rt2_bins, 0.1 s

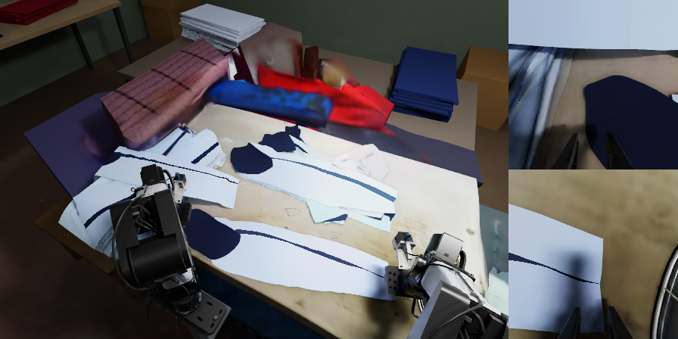R 293 -223 35, 35 17 -92, 39 -92 -2, 27. L 180 383 35, 38 13 -91, 35 -94 1, 28. Camera -157 -62 775, 61 34 -72, 49 -87 0

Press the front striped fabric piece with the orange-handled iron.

0 128 125 140 128 127 127 162 128 128 133 128 128 128 165
